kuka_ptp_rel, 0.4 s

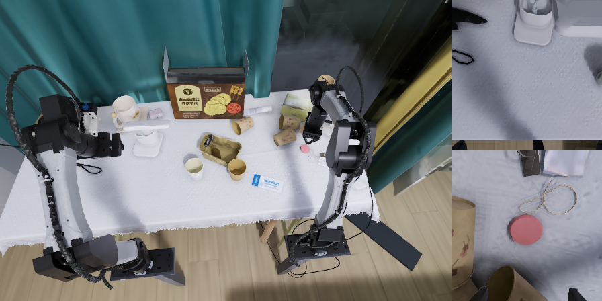R joints -9 120 101 -71 1 106, 399 -363 99, 0 -2 -100, -91 42 -1, 57. L joints 13 77 99 -84 7 11, 275 341 321, 47 -1 -88, 0 -100 1, 93. Camera -146 13 914, 53 -3 -84, -10 -100 -2

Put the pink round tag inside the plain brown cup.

R: PTP_REL {A1 -0.96, A2 1.43, A3 0.24, A4 1.22, A5 -0.44, A6 2.12}
R: GRIP(57.3)
